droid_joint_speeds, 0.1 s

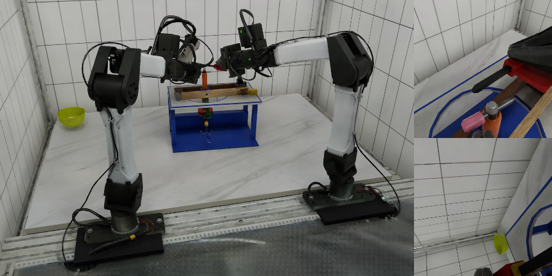R joints 31 93 75 0 4 91, 451 -56 285, 85 42 -31, -28 -15 -95, 0. L joints -28 92 72 0 16 6, 420 24 263, 65 -67 -35, -71 -70 1, 0. Camera -759 259 685, 85 -19 -49, -22 -98 0

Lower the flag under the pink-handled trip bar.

[0.02, 0.03, -0.08, 0.10, 0.03, -0.02, 1.00, 0.01, -0.01, 0.00, -0.01, 0.01, 0.01, 1.00]
